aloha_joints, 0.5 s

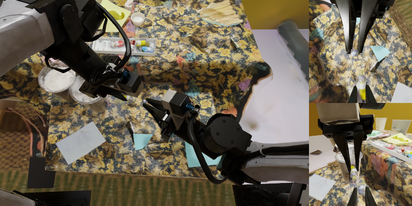R joints 55 101 24 75 2 0, 245 39 143, 59 80 -3, 80 -59 0, 9. L joints -22 104 86 -75 35 100, 271 102 144, -23 -52 -83, -87 49 -7, 10. Camera 71 40 562, 39 -3 -92, -3 -100 2
[-0.378, 1.810, 1.508, -1.306, 0.606, 1.742, 0.11, 0.968, 1.757, 0.414, 1.313, 0.042, 0.003, 0.10]

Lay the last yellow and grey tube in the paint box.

[-0.400, 1.880, 1.657, -1.384, 0.585, 1.761, 0.06, 0.968, 1.757, 0.414, 1.313, 0.042, 0.003, 0.04]
